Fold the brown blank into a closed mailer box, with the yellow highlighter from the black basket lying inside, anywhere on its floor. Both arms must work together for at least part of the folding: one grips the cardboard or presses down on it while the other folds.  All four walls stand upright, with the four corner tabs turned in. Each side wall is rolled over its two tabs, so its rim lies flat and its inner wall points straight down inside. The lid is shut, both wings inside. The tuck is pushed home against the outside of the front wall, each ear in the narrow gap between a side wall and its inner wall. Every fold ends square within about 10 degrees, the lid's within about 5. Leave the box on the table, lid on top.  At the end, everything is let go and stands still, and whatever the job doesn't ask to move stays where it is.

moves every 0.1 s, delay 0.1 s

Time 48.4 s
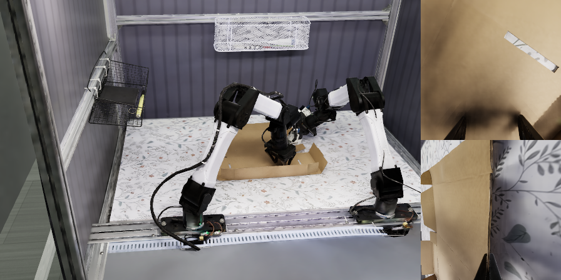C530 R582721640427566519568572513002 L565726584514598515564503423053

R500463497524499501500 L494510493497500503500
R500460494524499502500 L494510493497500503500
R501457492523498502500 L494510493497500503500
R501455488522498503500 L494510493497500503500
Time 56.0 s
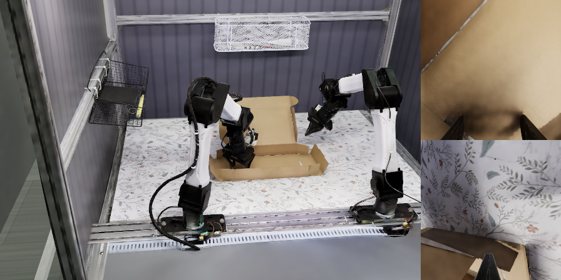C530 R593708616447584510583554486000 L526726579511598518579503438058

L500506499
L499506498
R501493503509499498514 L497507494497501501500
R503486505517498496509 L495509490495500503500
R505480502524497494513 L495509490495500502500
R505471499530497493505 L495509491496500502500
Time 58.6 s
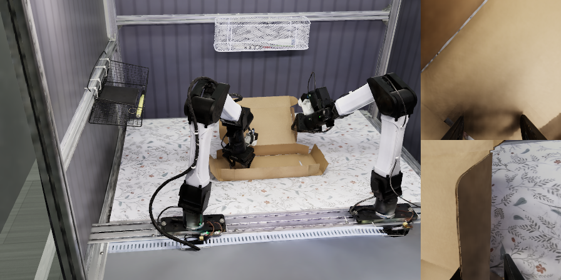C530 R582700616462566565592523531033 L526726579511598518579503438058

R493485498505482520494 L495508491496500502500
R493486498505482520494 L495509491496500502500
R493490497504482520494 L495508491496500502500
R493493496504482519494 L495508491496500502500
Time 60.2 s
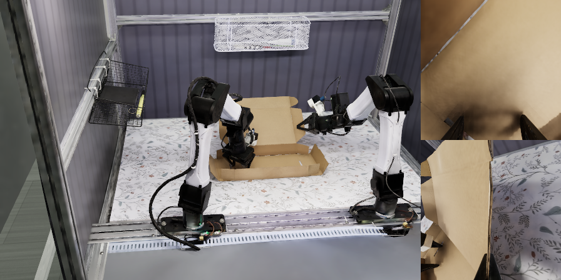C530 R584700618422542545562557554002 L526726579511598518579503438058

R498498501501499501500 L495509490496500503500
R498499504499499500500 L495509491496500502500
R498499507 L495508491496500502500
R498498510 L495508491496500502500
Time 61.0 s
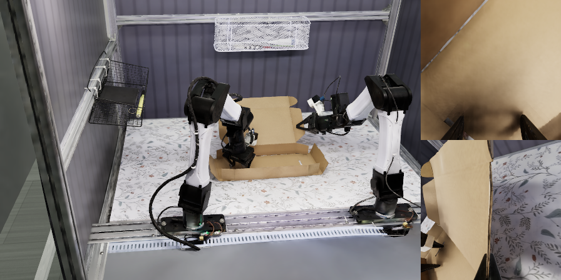C530 R584700620420541544560558554002 L526726579511598519579502439058

R499497505 L495508490495501503500
R499497505 L495508490495501503500
R499497505 L495508490495501503500
R500497504 L495508490495501503500
R500497503 L495509490495501503500
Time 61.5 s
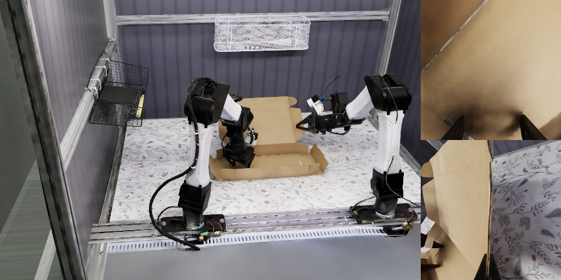C530 R584700620420542543560559554002 L526726579511598519579502439058

R500497503 L495509490495501503500
R500497503 L495508490495501503500
R501497503 L495508490495501503500
R501497503 L495508490495501503500
R501497503 L495509490495501503500
R501497502 L495509490495501503500
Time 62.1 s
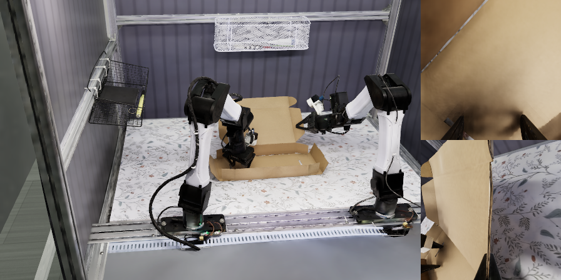C530 R584700620421543543561559553002 L526726579511598519580502439058

R501497502 L495509489495501503500
R500497501 L495508489495501503500
R500497501 L495508489495501503500
R500498501501501501520 L495509489495502503500
R500498501501501501520 L495509489495502503500
R499499499499500501512 L495509489495501503500
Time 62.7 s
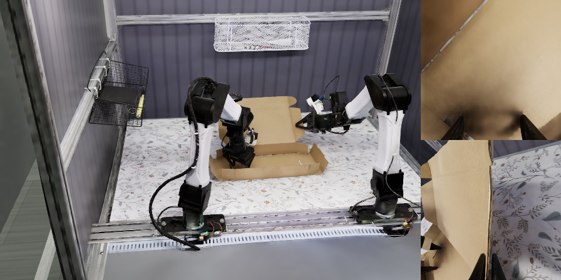C530 R584699622421542546562557555015 L526726579511598519580502440058

R499503495496499501500 L495508489495501503500
R499505494496499501500 L495509489495502503500
R499505493495499501500 L495509489495502503500
R509504484492499500500 L494509489495501503500
R520503476490499499500 L495509489495501503500
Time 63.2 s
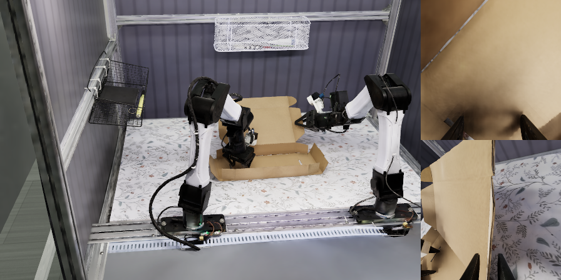C530 R584698623422541547562555555021 L526726579511598519580502440058

R527502475487502498500 L495509489495502503500
R528503476485504496500 L495508489495502503500
R520511479481505494500 L495509489495501503500
R513518481477506492500 L495509489495501503500
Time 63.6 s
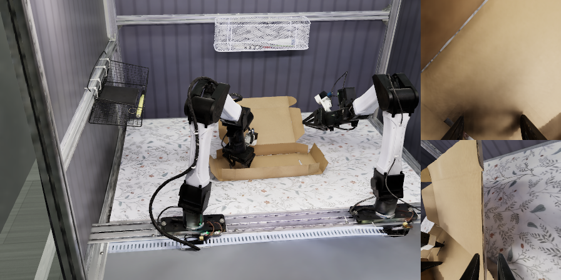C530 R591696618424547546565559547021 L526726579511598519580502440058

R511518487475508490500 L495509489495502503500
R511514491476509489500 L494509489495502503500
R512514492476510489500 L495508489495501503500
R510517489474511489500 L495509489495501503500
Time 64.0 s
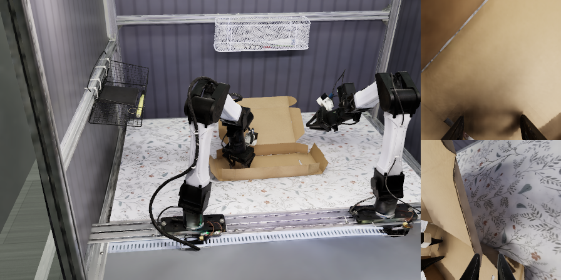C530 R595698617432561541573561531021 L526726579511598519580502440058

R507521488473510490500 L495508489495502503500
R504524488473509491500 L495509489495502503500
R501529488473508493495 L495509489495502503500
R499530486473507494495 L494509489495501503500
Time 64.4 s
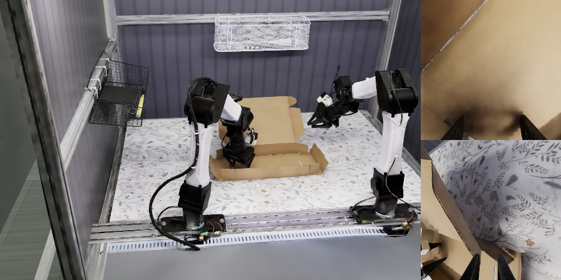C530 R596698618440572535580559514020 L526726579511598519580502440058

R498529486474506496494 L494509489495501503500
R497526487476505497494 L495509489495501503500
R497523487479504497495 L495509489495502503500
R497520489483503497495 L494509489495502503500
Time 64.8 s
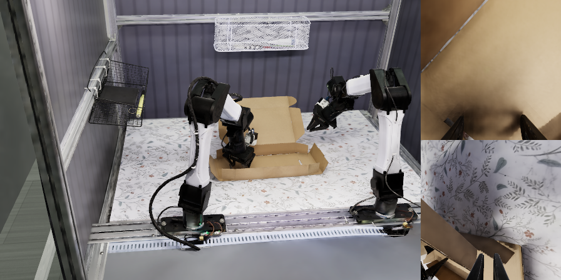C530 R596703617444580523582558498011 L526726579511598519580502440058

R496518491485503497495 L495509489495501503500
R496518494486502498495 L495509489495501503500
R496517495488502498500 L495509489495501503500
R497517493490501498500 L495509489495502503500
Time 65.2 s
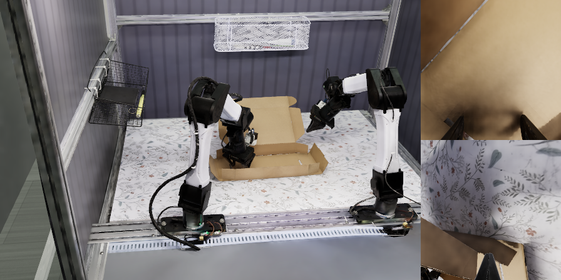C530 R594705618445582518582557491000 L526726579511598519580502440058

R498514490491501498500 L495509489495502503500
R499513490492500498507 L495508489495502503500
R500512491493500498500 L495508489495501503500
R500513492494500498500 L495509489495502503500
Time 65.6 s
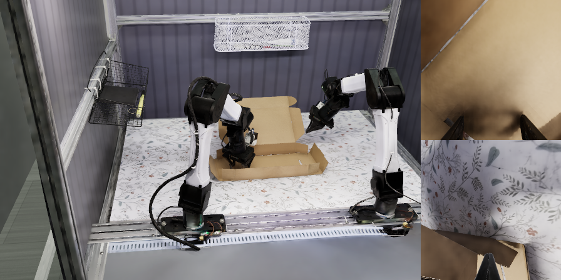C530 R594706618446582516582556489000 L526726579511598519580502440058

R500513492494500498500 L495509489495501503500
R500511493494500499500 L495509489495501503500
R500507494496500499500 L494509489495501503500
R500503497 L495508489495502503500
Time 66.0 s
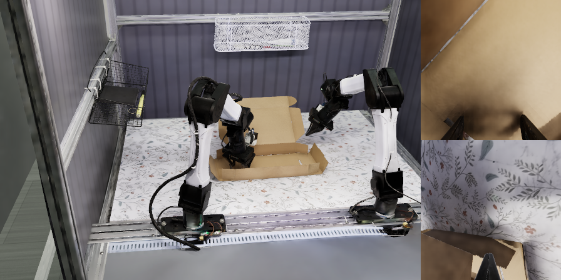C530 R594709616447584512583555486000 L526726579511598519580502440058

L495509489495502503500
L494509489495501503500
L495508489495501503500
L495508489495502503500
R496509504502500501490 L495509489495502503500
R492518508503500501500 L494509489495501503500
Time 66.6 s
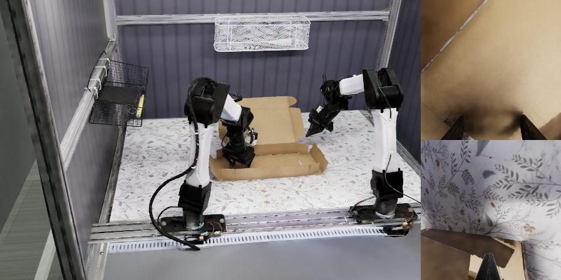C530 R594710616447584511583554485000 L526726579511598519580502440058

R489529508 L495509489495501503500
R488539504 L494509489495501503500
R491532488499500500500 L494508489495502503500
R493520475 L494509489495502503500
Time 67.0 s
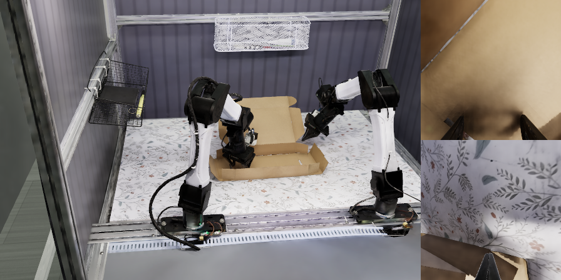C530 R591717617446584512583555487000 L526726579511598519580502440058

R492508469500501500500 L495509489495501503500
R491496471 L495509489495501503500
R487486482506501501500 L495508489495501503500
R487487485505502502500 L494509489495502503500
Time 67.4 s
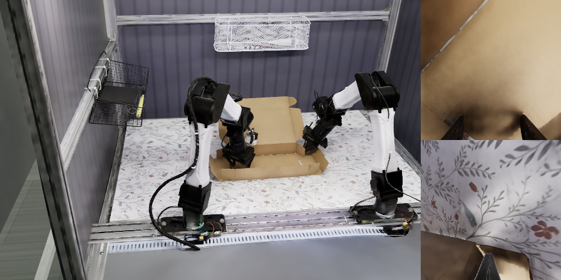C530 R588723606448585507584553485000 L526726579511598519580502440058

R487492484503501501500 L494509489495502503500
R488495480502500501500 L494509489495501503500
R500489474 L494509489495501503500
R512482470502501501500 L495508489495501503500
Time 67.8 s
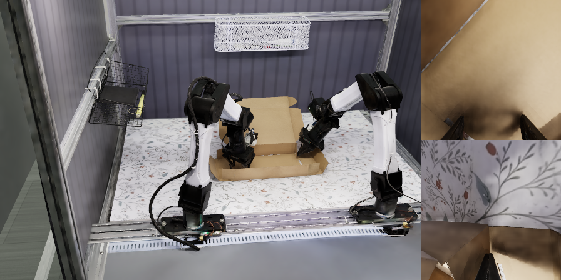C530 R583723599448585507584553486000 L526726579511598519580502440058

R517480476503502501500 L494509489495501503500
R517478473503502500500 L494509489495501503500
R518482468 L494508489495501503500
R517487469 L495509489495501503500
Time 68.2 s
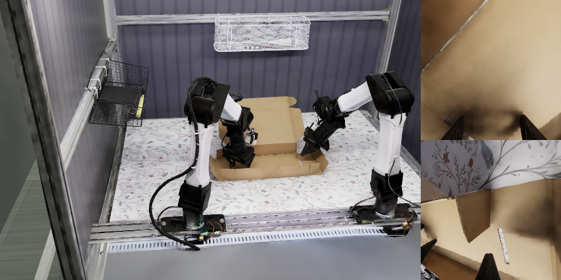C530 R586716591447584509583554487000 L526726579511598519580502440058

R515487466 L495509489495501503500
R514489463 L494509489495502503500
R512494467 L494509489495502503500
R511496465 L494509489495501503500
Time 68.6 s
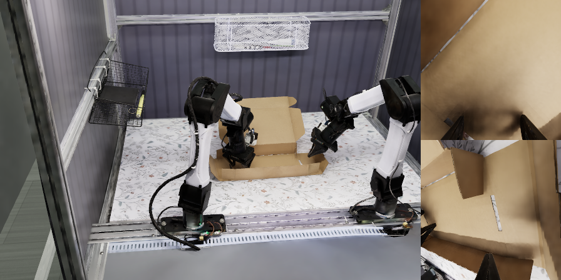C530 R590711581447584511583554487000 L526726579511598519580502440058

R510501462 L494508489495501503500
R509504464498501500500 L495509489495501503500
R507501465501501501500 L494509489495501503500
R504498467504500502500 L494509489495501503500
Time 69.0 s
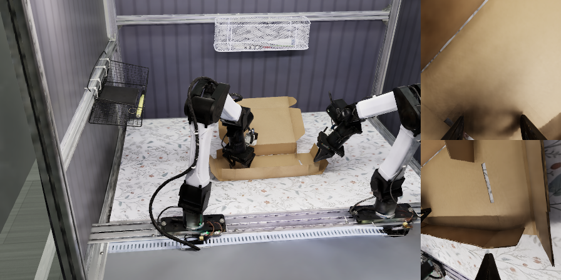C530 R593710571447584511583554486000 L526726579511598519580502440058

R503508474504500502500 L494509489495501503500
R502517487503500501500 L494508489495501503500
R503527496500501500500 L494509489495501503500
R502531498500500499500 L494509489495501503500
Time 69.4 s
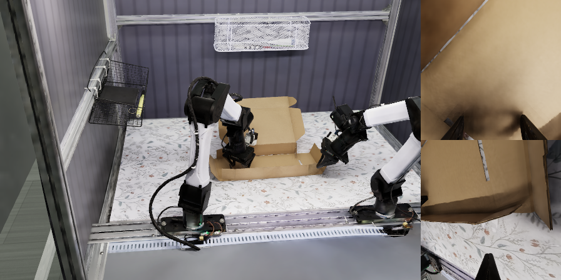C530 R594712563446583512583555488000 L526726579511598519580502440058

R499522512 L494509489495501503500
R495512527502501500500 L495509489495501503500
R491504536503501501500 L494509489495501503500
R488496542505501502500 L494509489495501503500
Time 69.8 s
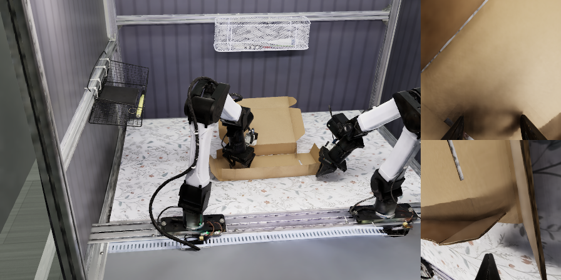C530 R593721563449586507584552485000 L526726579511598519580502440058

R486493537506501503500 L495508489495502503500
R486495529505500502500 L495508489495501503500
R486497522504500502500 L494508489495501503500
R484497521504500502500 L495509489495501503500
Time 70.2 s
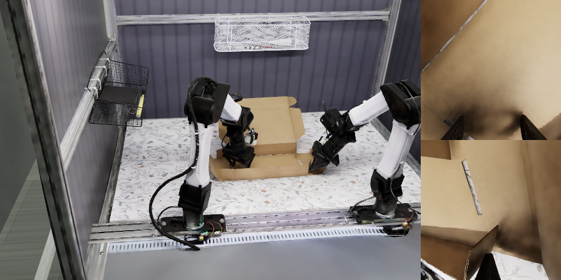C530 R590721573449585508584552485000 L526726579511598519580502440058

R487496516504500502500 L494509489495502503500
R491495512504500502500 L495508489495502503500
R501480509503499501500 L495509489495501503500
R510467508501498499500 L495509489495501503500
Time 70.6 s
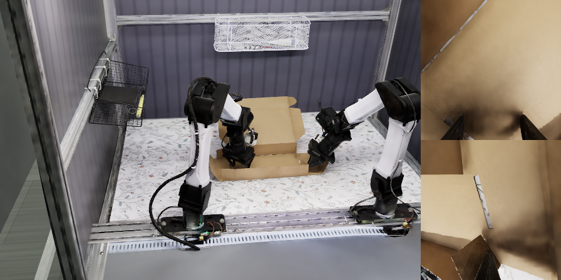C530 R587721576449585509584552485000 L526726579511598519580502440058

R516462512504497496514 L494509489495501503500
R521463513507496494507 L495508489495502503500
R523477508508493490509 L495509489495502503500
R525489505508492486500 L494509489495501503500
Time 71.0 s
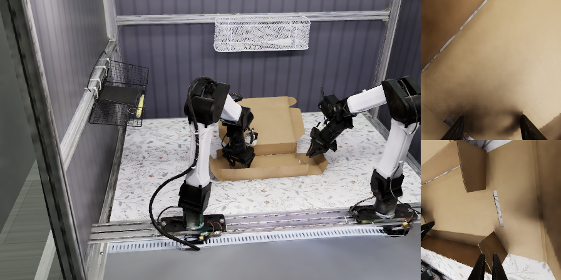C530 R590710581451586512586550489009 L526726579511598519580502440058

R526495504510491484512 L495508489495501503500
R525495506511492484509 L495509489495501503500
R520493507510494488505 L495508489495501503500
R518492509510494489509 L495508489495502503500
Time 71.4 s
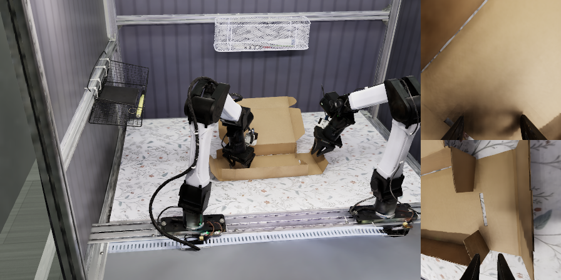C530 R595709582462592513592538499020 L526726579511598519580502440058

R516491509509495491508 L494509489495502503500
R515491509509495491500 L494509489495502503500
R514491509508496492500 L495509489495501503500
R514490509509496493508 L495509489495501503500
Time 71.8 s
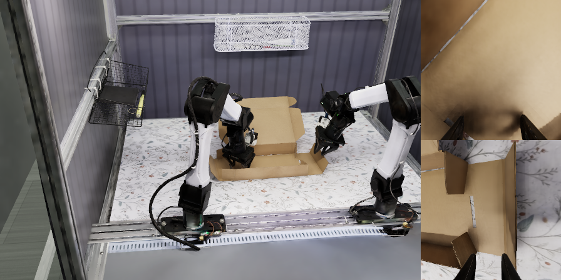C530 R598709583470594517595530507028 L526726579511598519580502440058

R514490508509496493508 L495509489495501503500
R513490508508497493505 L495508489495502503500
R511491506507498495500 L495508489495502503500
R508493505505499497500 L494509489495501503500
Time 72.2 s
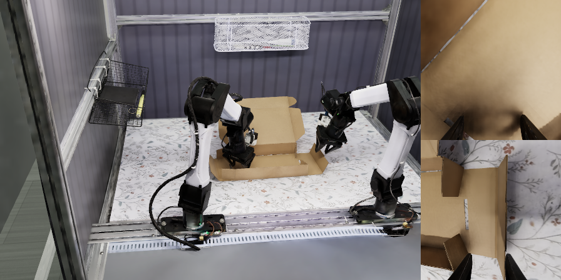C530 R601708585475595520597523512036 L526726579511598519580502440058

R506492504504500499500 L495508489495501503500
R505493504504500499500 L495509489495501503500
R504493504504500500500 L494508489495501503500
R504492504504500500500 L495509489495502503500
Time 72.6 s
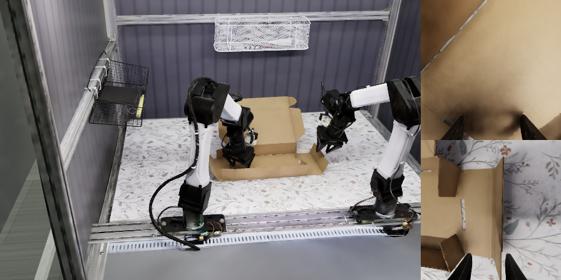C530 R601708585477595521597521513036 L526726579511598519580502440058

R504494503 L495509489495502503500
R502497502 L495508489495501503500
L495508489495501503500
L495509489495501503500
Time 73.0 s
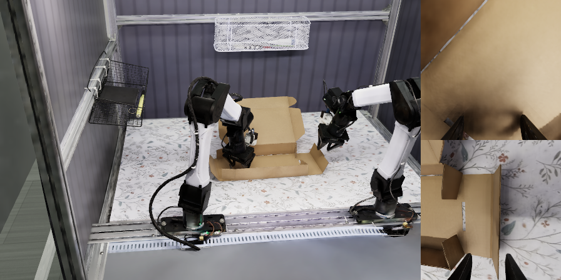C530 R602706586477594524597521513036 L526726579511598519580502440058

L494509489495502503500
L495508489495502503500
L495508489495501503500
R489501510504502498500 L495508489495501503500
R478502520508503496500 L494508489495501503500
R468503529512505495500 L495509489495502503500
R471502529511506496500 L495509489495502503500
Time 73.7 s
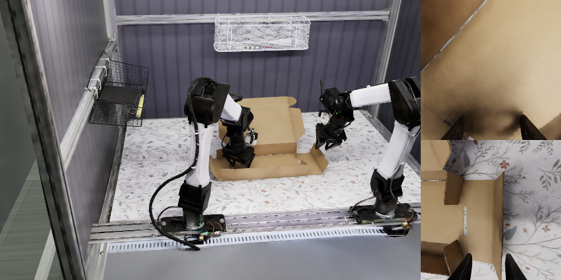C530 R599706588479594528597517514036 L526726579511598519580502440058

R469501528513506497500 L495508489495501503500
R466501526515505497500 L495509489495501503500
R458504524516503496500 L494509489495501503500
R465504520513502497500 L495509489495502503500
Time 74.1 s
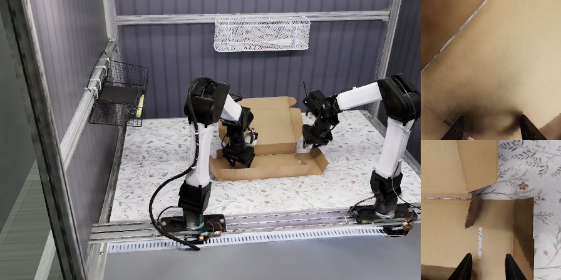C530 R589708593484591538598511516036 L526726579511598519580502440058

R477512520509503499500 L495509489495502503500
R485519520506504500500 L495508489495501503500
R493523516504503500500 L495509489495501503500
R500523511502502499500 L495508489495501503500
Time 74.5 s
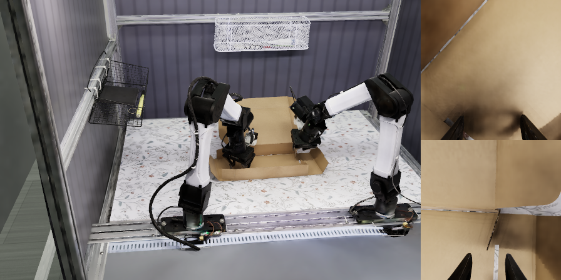C530 R582713597486589544598507517036 L526726579511598519580502440058

R508514508 L495508489495502503500
R515510505 L494509489495502503500
R521510504 L494509489495501503500
R522508502500502499500 L495509489495501503500
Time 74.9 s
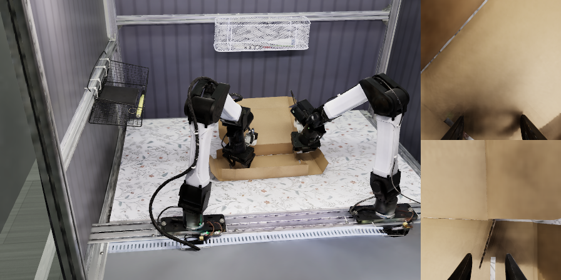C530 R584716599487588546599506516036 L526726579511598519580502440058

R513504500 L495509489495501503500
R504499500 L495509489495501503500
R496497485495499501500 L494508489495502503500
R493500470487500500500 L495509489495502503500
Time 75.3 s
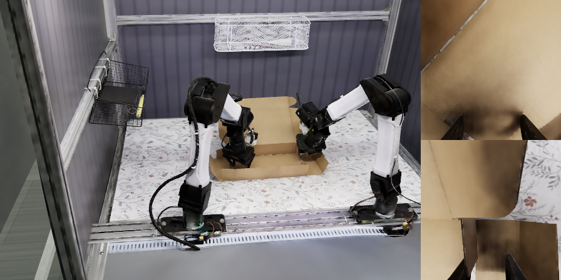C530 R589719599490589545599505514036 L526726579511598519580502440058

R494501465485501499500 L495508489495501503500
R482498465485500499500 L495509489495501503500
R474495469486500500500 L495509489495501503500
R477494467488499501500 L495509489495502503500
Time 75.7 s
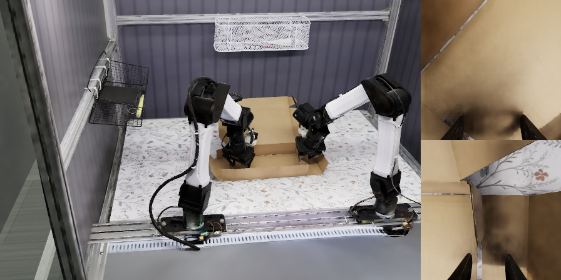C530 R586719591491593535599504514036 L526726579511598519580502440058

R487499464489499500500 L495508489495502503500
R505505468490500498500 L494509489495502503500
R514504476492500499500 L494509489495501503500
R520502485495501499500 L495508489495501503500
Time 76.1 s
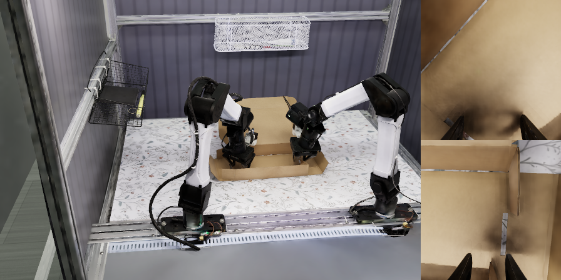C530 R581717584489596528598506516036 L526726579511598519580502440058

R521503490496500499500 L495508489495501503500
R523503494497501499500 L494509489495501503500
R523504494497501499500 L494509489495502503500
R516503494497500499500 L495508489495502503500
